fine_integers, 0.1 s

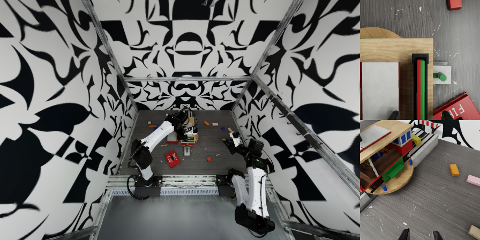R 214 -260 241, 75 48 -46, 53 -85 0, 20. L 261 25 209, -1 -42 -91, -100 3 -1, 38. Camera -116 79 904, 62 -1 -78, -1 -100 1
21408,-25969,24069,-23609,-6829,-14441,2002,26076,2486,20925,19479,-20129,4357,3781

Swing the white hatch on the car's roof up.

21407,-25970,24068,-23614,-6826,-14441,2028,25960,2470,21133,19450,-20083,4356,3852
